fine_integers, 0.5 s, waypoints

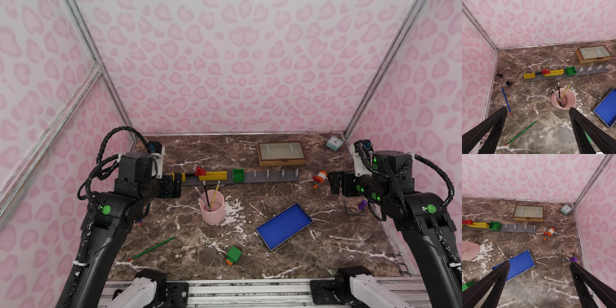R 254 -286 322, 76 3 -65, 4 -100 1, 94. L 258 256 323, 75 -9 -66, -11 -99 0, 94. Camera -117 58 883, 63 0 -77, -1 -100 -1
25389,-28615,32223,-28465,-693,-13037,9400,25813,25596,32301,28106,-1572,12804,9400

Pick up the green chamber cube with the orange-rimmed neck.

23222,-28020,31296,-29103,-1200,-11106,9400,23337,25764,31468,28902,-1524,11098,9400
